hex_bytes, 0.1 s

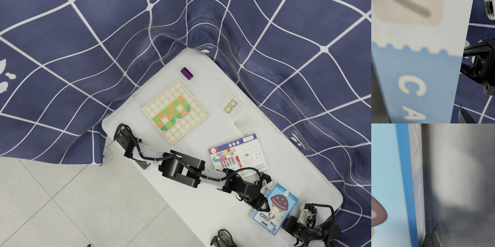R 425 1211 -261, -20 97 16, 77 25 -58, 0. L 327 1188 -198, 70 44 -57, 37 -90 -24, 51. Camera 1234, 0 99 13, 100 0 0

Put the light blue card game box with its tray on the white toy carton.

7FF85C7DB7B5801803FFF8018187F87EC7FC80FE99
